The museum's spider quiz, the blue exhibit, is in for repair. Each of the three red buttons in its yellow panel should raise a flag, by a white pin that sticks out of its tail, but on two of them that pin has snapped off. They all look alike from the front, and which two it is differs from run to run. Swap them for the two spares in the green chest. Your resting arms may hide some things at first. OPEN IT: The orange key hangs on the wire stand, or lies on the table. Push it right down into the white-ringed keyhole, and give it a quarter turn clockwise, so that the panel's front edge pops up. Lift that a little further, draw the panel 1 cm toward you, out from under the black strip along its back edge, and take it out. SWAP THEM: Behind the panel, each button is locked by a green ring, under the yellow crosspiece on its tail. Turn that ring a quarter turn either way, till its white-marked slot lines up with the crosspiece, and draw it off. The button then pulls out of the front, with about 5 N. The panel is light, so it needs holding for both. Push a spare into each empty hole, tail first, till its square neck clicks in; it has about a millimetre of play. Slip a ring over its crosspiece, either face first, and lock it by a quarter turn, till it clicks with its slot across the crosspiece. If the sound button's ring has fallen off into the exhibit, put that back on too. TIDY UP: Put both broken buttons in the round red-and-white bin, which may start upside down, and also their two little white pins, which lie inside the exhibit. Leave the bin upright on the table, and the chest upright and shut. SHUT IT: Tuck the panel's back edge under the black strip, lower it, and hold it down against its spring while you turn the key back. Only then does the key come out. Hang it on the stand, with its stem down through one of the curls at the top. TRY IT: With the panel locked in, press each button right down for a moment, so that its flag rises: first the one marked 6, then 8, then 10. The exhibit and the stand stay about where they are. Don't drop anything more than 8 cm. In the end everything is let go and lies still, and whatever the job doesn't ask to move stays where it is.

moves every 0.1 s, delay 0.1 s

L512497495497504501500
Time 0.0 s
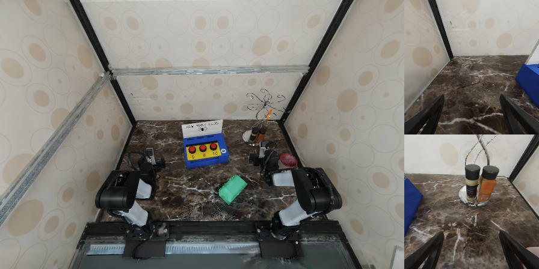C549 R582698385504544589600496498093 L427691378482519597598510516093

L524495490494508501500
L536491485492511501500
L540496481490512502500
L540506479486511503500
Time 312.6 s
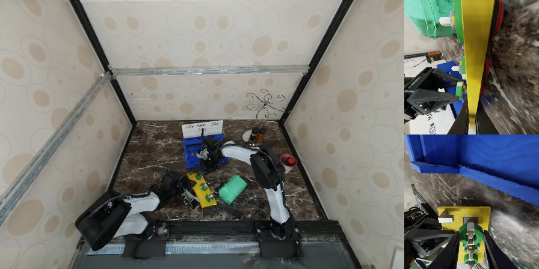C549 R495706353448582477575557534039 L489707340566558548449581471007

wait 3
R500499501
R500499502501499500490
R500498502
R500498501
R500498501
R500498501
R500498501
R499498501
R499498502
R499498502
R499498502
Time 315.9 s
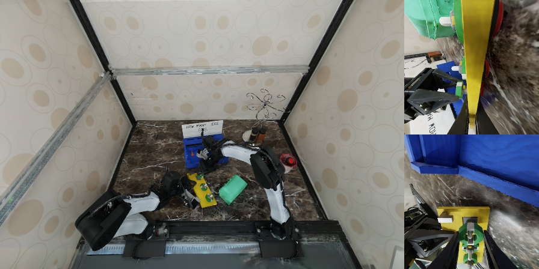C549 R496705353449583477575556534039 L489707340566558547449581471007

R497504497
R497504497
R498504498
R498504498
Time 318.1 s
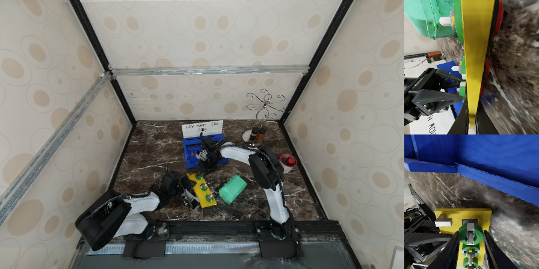C549 R494707353449583477575556534039 L489707340566558547449581471007

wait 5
R499502499
R498503498
R497506497
R496507497
R496506498
R496505499
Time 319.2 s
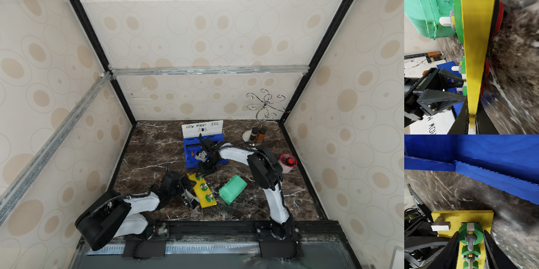C549 R493709352449583477575556534039 L489707340566558547449581471007

R498503500
R498502500
R498502500
R498502500
R498502500
R498502500
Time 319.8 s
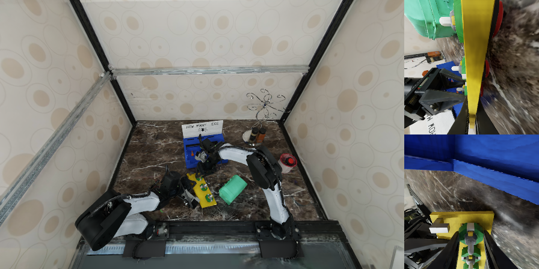C549 R493710352449583476576556534039 L489708340566559547449581471007

R498501500
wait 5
R499501500503495502490
R499501501506491503490
R499501502510486505490
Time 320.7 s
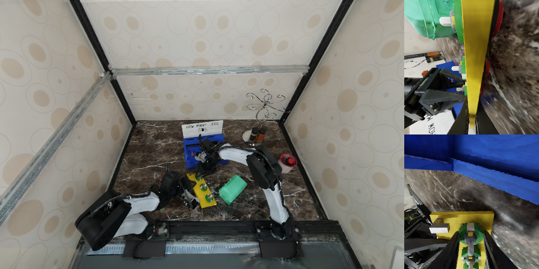C549 R493710352449583476575556534039 L489708340566559547449581471007

R501501503512482507490
R501501503514480507490
R501501502515478508490
R502500502516477508490
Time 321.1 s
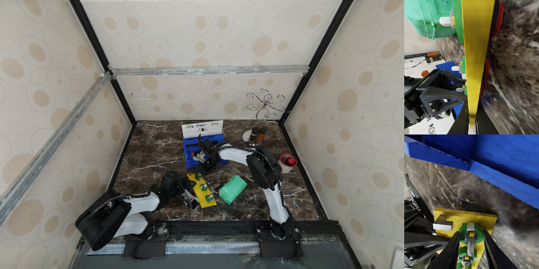C549 R492710352447582476566557549039 L489708340565559547448581471007

R502501502517475508490
R502501502518475508490
R502500502518475508490
R502501503519475508490
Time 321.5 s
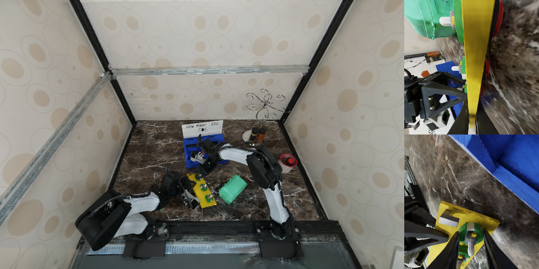C549 R492709351446581476550554568039 L489708340565559547448581471007

R502501503519475508490
R502501503519475509490
R501501503519475509490
R501500503519475509490
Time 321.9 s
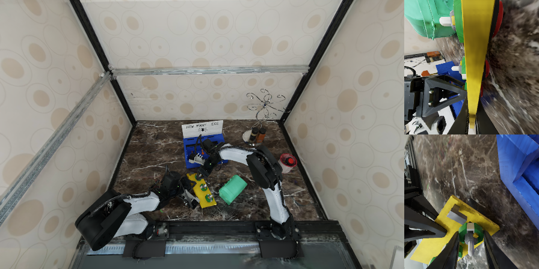C549 R492709351445580475530547583039 L489708340565559547448581471007

R501501503519475508490
R501501503519475508490
R501501503519475509490
R501501503518475509490
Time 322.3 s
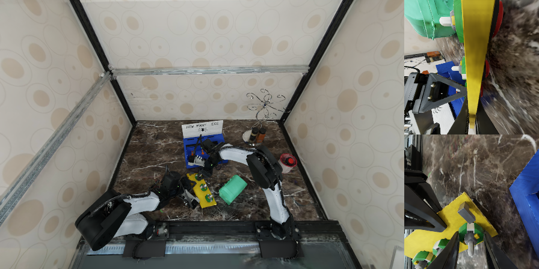C549 R492709351444579475508536593039 L489708340565559547448581471007

R501501503518475509490
R501501503518475509490
R501500503518475509490
R501500503517476509490
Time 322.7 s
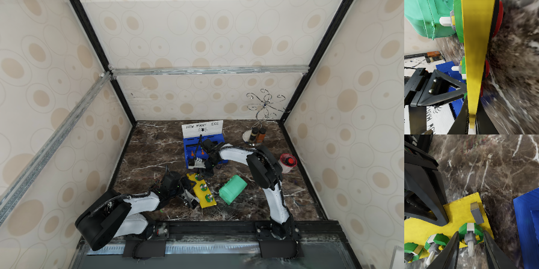C549 R492709350444579474485521597039 L489708340566559547448581471007

R501500503516476509490
R501500503515478508490
R501500503513480508490
R501500503509486505490
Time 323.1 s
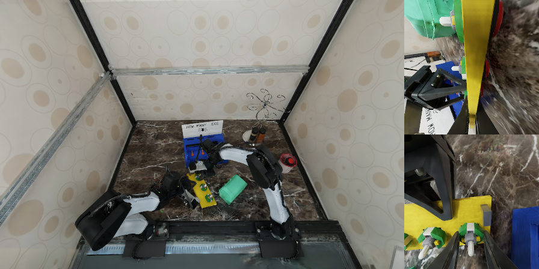C549 R492709350444579474464506593039 L489708340566559547449581471007

R501500503505491504490
R501500503503495503490
R501500503501497502490
R501500503
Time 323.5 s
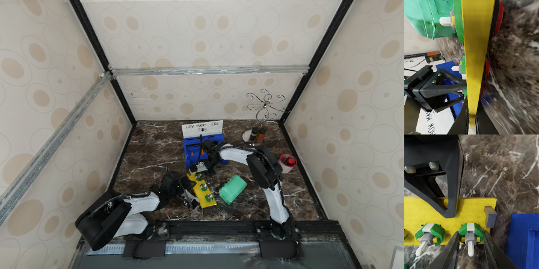C549 R492709350444578473456499590039 L489708340566559547449581471007

R501500503
R501500503
R500500503
R500500503
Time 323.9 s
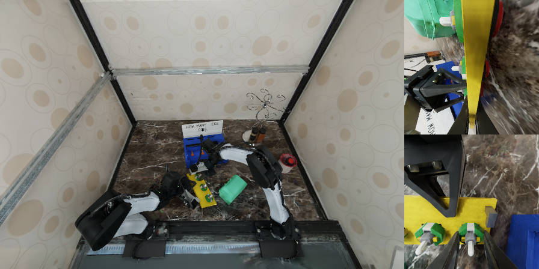C549 R492709350443578472455499589039 L489708340566559547449581471007

R500500502
R500500503
R500500502
R500500502
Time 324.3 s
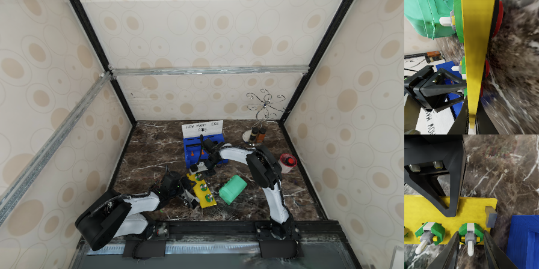C549 R492709350443577472454499589039 L489708340566559547449581471007

hold
R500500502
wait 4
R500500502501501500521
R500500502501501500521
R500499501500500500516
R502498496 L499502500
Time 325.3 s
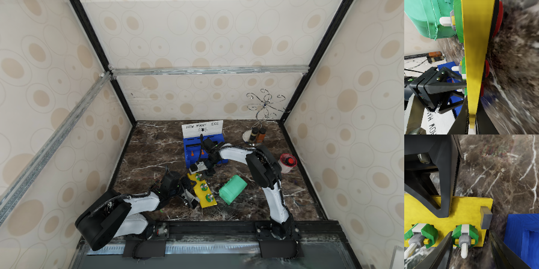C549 R492709352443578474455496589059 L489707340567558547449581472007

R502498494 L499502500
R502498495 L498502501
R504495496 L498502501
R506492497 L498502501
R510485500 L499502500
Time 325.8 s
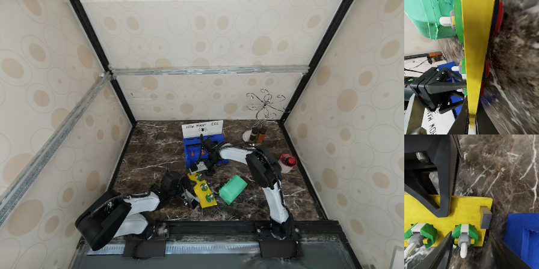C549 R492710352443578474455496589059 L490707340567558547449581472007

R513478502 L498502500
R515472505 L498503500
R516468505 L497505500498499502492
R510471501 L497504499
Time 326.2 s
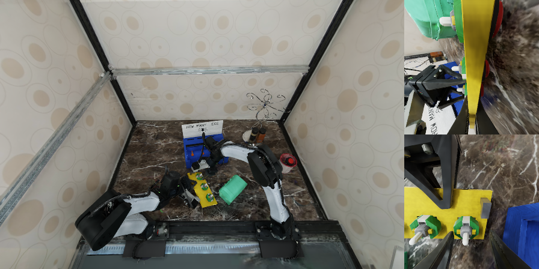C549 R495708353445579473455499590059 L490707340567557547450582473007

R505474497501498503500 L498504499
R501476496502498504500 L498505498
R499476496502498504500 L497505498
R499477497502499504500 L497504499
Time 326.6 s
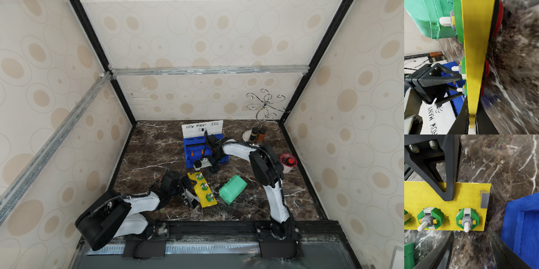C549 R498707355446579472456501590059 L490707340567557547450582472007

R499478497502499504500 L498503499
R498480498502499504500
R498488497501499503500
R499497497
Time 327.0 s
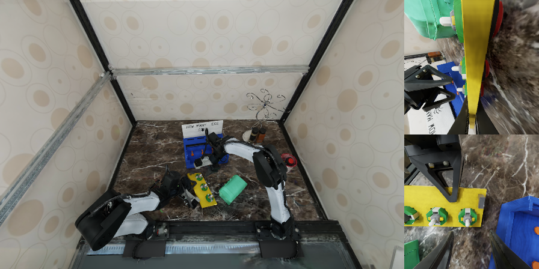C549 R498701355444579474455497589059 L489707340566558547449581471007

R499502497
R500503498
R500503498
R500503498
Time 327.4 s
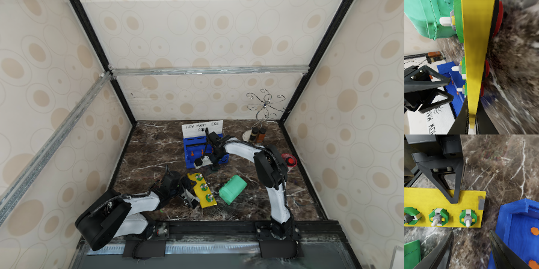C549 R498700354443578474455497589059 L489707340566558547449581471007

R500503499
R500503499
R500503499
R500503499
R500503499
R500503499
R515501495499504499500
R529500490498509498500
R526496492499509498500
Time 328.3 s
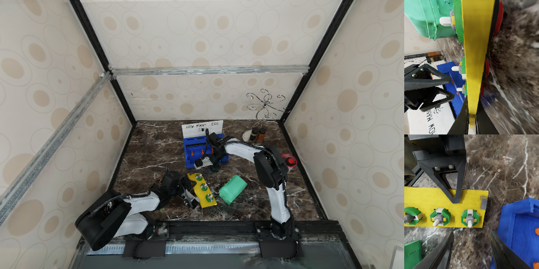C549 R498701354443578473455498589059 L489707340566559547449581471007

R527484502502513500493 L500493500
R529480508504516500493 L499486500500499500492
R534485504503517499500 L499482500
R535484510502521497495 L496474500497495497492
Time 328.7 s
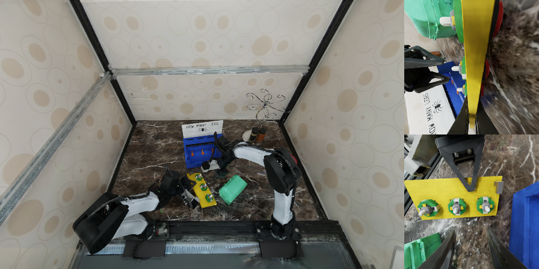C549 R510700347443578475465504593053 L489706340566559547449581471007

R534483516502523496495 L493470500494491496492
R533483524501526495493 L489470498490487493492
R532483529501528494495 L486474496487483492492
R528484534500528494493 L484480494484481491492
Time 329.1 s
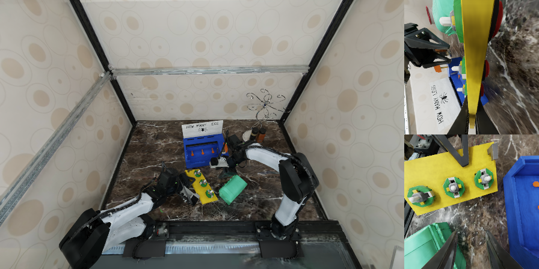C549 R520695350440579487485505599046 L488695340565556551456583466007

R527485537500529493495 L484483494482480490492
R520489530500521494500 L486481496483480489492
R512489522502514496500 L488480498484480488492
R506490515503508497500 L489479500485479487492
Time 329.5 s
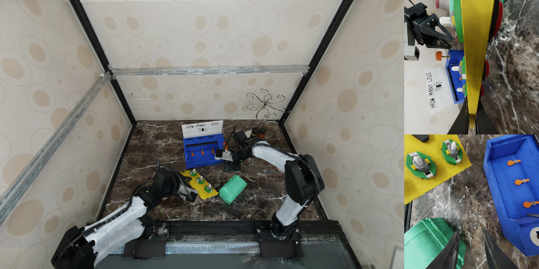C549 R526693357442582497506508599040 L484690338562558553469580449007

R504492512504506498500 L490479501485479486492
R504492511504505498500 L491478502486478486492
R504491512504504499500 L492477503487478485492
R502491510505503499500 L494477504488478485492
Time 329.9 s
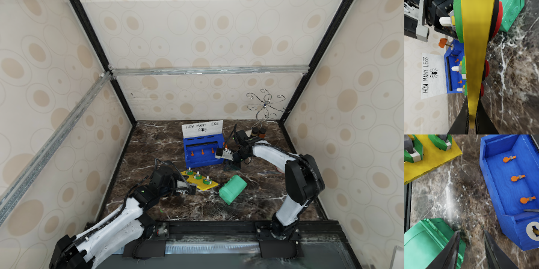C549 R527693358444583499511509599040 L481684338556559557492573432007

R501492508504502500500 L495477504489479484492
R501495505 L497477505490479484492
R500499503 L497477506490478483492
L498477507491478482492
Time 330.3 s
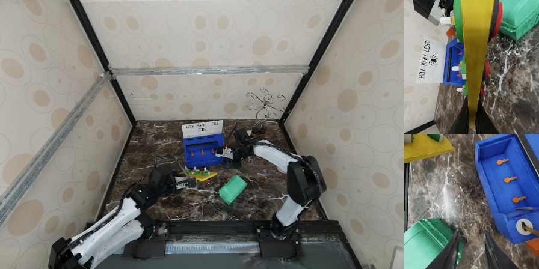C549 R528691360444583503514506599040 L479679339552560561516564424007

L499477509492478482492
L500478510492478482492
L501478510492478481492
L502478511493478481492
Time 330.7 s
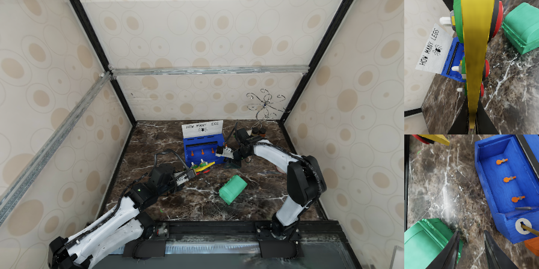C549 R528691360445583503514506599040 L479674340548559565539552424007

L502480512493478481492
L503480513494478480492
L503480514495478480492
L504480514496478479492
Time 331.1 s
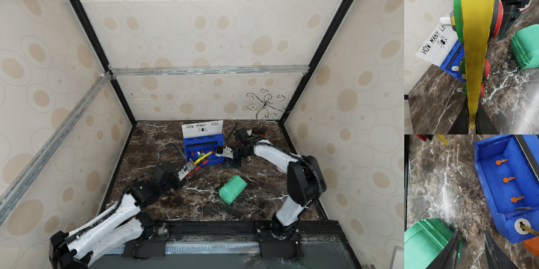C549 R528691360444583503514505599040 L480672342544559568560537429007

L505478515496478479492
L507476517497478478492
L508475518498478477492
L508477518499478477492
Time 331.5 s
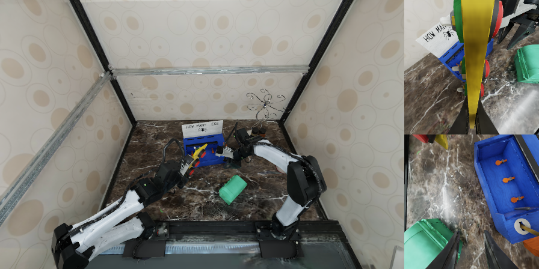C549 R528691360444583504514505599040 L481671344539559571578520440007

L509478519500478476492
L510477520501478476492
L511476521501478475492
L511476521502478475492
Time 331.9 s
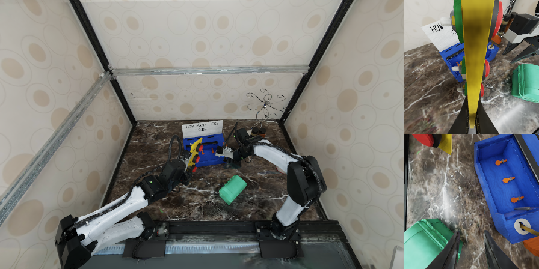C549 R528691360444583504514505599040 L483671347534558574590503456007

L511476522502478475492
L511478521502478475492
L511478522502478475492
L512479522503479474492
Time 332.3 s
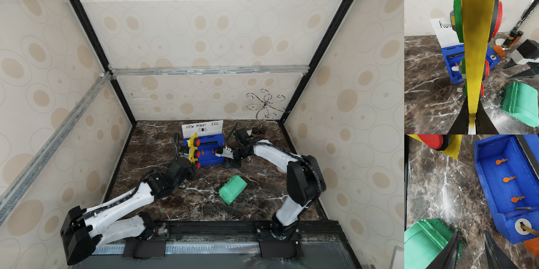C549 R528691360444583503514505599040 L486670351530556577595485474007

L512480522503479474492
L512481521503479474492
L513482521504479474492
L513482522504479474492
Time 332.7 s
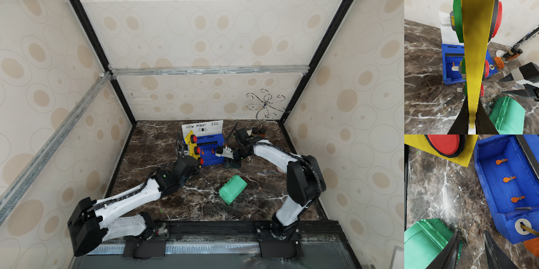C549 R528691360444583503514505599040 L489670355526554580594468491007

L513483522504479474492
L512484523504479474492
L512484522505479474492
R509497512499507499495 L512486521505480474492
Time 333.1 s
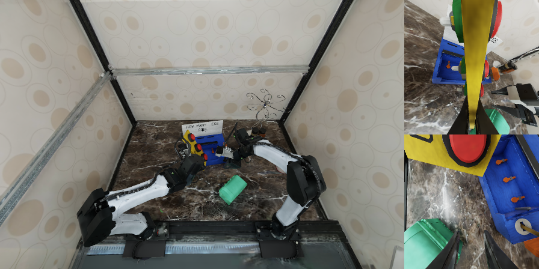C549 R528691360444583503514505599040 L494671361522551583584447510007

R517494524498514498495 L512487521505481475492
R516493524499514497500 L508486517506485480492
R521494526498516496495 L508486517506485481492
R526497525498517495495 L508487516506485481492
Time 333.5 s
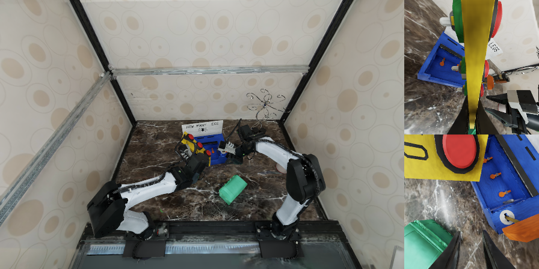C549 R532689367445583509524506597034 L497672365518548586570433523007

R526499524497516495500 L508488515506487483492
R528496524497520494500 L509490516505486481492
R525493522497522494500 L510491518505484479492
R514486516496524493500 L512493520505483477492
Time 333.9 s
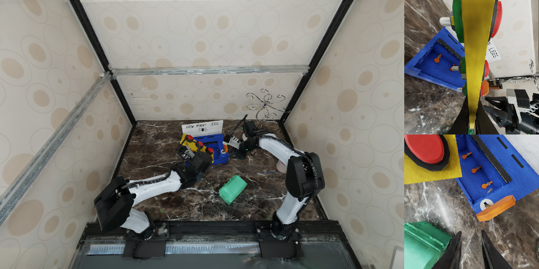C549 R539688375449584516540507591031 L500673368515545588556423530007

R505482510496526493500 L512495520506482476492
R498480507496528493500 L511496520506482475492
R494479504496528493500 L511496520506482475492
R494478504497529493500 L511495520507482474492
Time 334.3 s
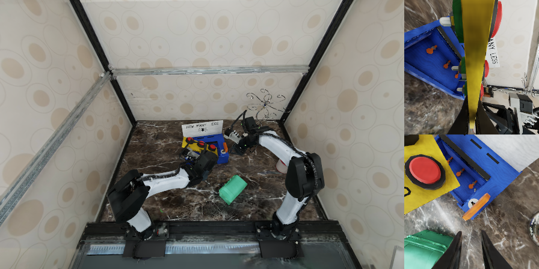C549 R539683379457587524560508580031 L504676373511542590535414537007

R495477506498531493500 L511496519507482474492
R496482506497532493500 L510500517507483476492
R496487506497532493500 L509504516507485478492
R498494506496530493500 L505509512506488483492
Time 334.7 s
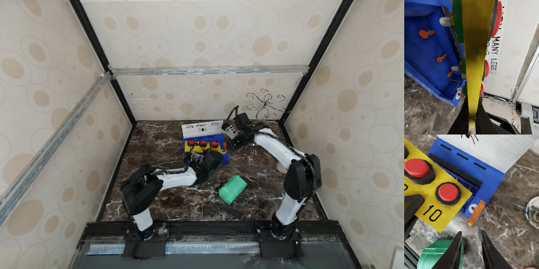C549 R534676381467589531578507562031 L508680378507539592509408538007

R501499505496527493500 L502510509506491488492
R503499504497524493500 L500509506505493492492
R505498503499518494500 L498505504505495495492
R504498502500516495500 L496507502504496498492
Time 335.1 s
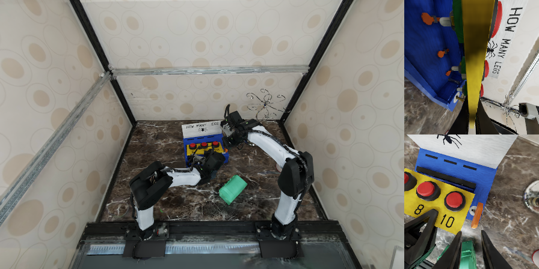C549 R531675382478592533590507543031 L510684380506536593496407537007

R504499502501514495500 L495509501503496500492
R502499503501514495500 L494512500503496502492
R501499504501513495500 L494514500502496502492
R501499504501512495500 L493513499502497502492
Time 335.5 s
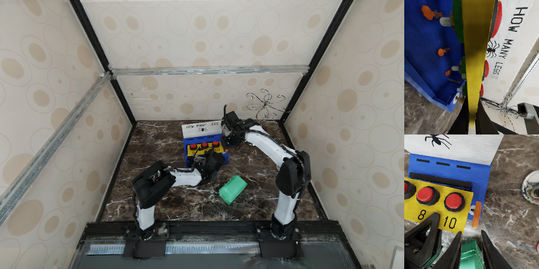C549 R531676382483593533595506532031 L511686381506535594493407535007

R501500504501514494500 L494509499502497502492
R501502504501516494500 L494506499502497502492
R502501503501513494500 L494504499502497502492
R505500502501510495500 L494504499502497502492
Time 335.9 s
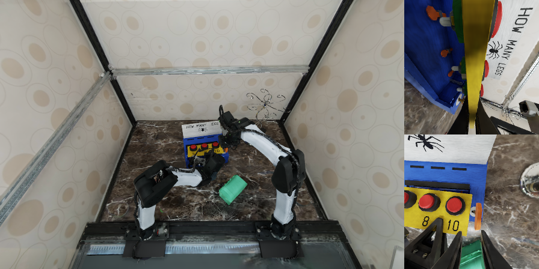C549 R529677383489594534598504521031 L511688381506535594493407535007

R507497502502506496500 L494504499502497503492
R507496502503504496500 L494505499502497503492
R506496502503503496500 L494504499501498503492
R506496502503503496500 L495503499501499503492
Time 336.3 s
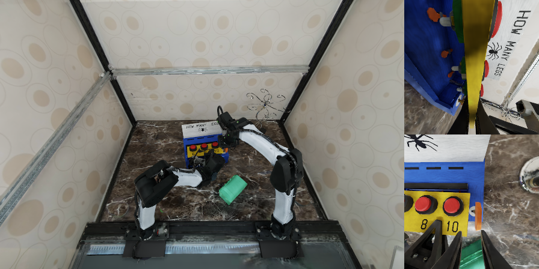C549 R529677383491594533599503516031 L510688381504534594492406534007

R504496502503502497500 L497500500
R502496501502501498500
R500496501
R500496500
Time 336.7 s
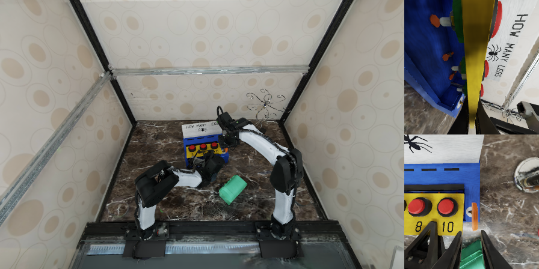C549 R531677383495594535599500514031 L509689381503533594494406533007

R500498500
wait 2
L499502502500499500492
L498504504
L498506505501498500492
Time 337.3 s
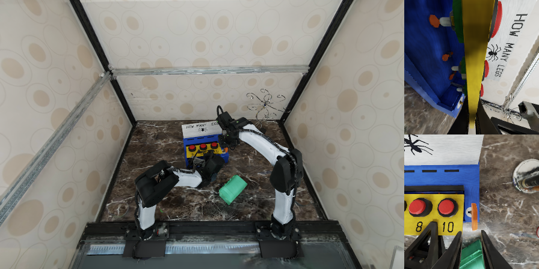C549 R531676384496593535599499514031 L509689381503533594494406533007

L498507505
L499506506502497500492
L498503505502497500492
L498500504
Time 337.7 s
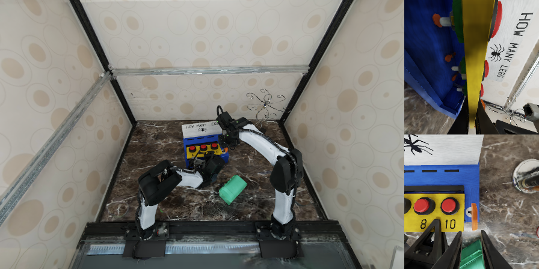C549 R531676384496593535599499514031 L509692381502532595495406533007

L499497504
L500496503
L500497503
L500497503
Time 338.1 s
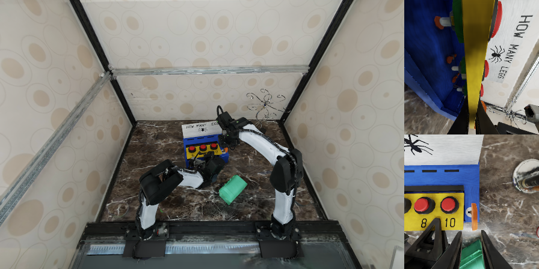C549 R531676384496593535599499514031 L509692381500532595495405532007

L500497503
L500497503
L500497503
L501497502
L501498502
hold
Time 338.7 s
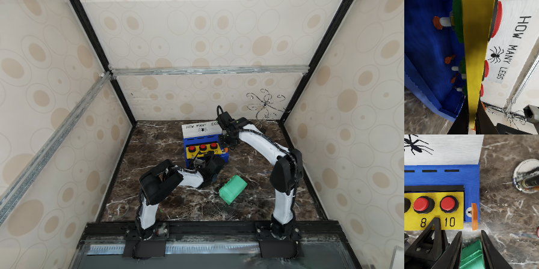C549 R531676384496593535599499514031 L509692382500531595494405531007

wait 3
L500501500
L500503500
L500504500
L500506500500501500492
L500506500
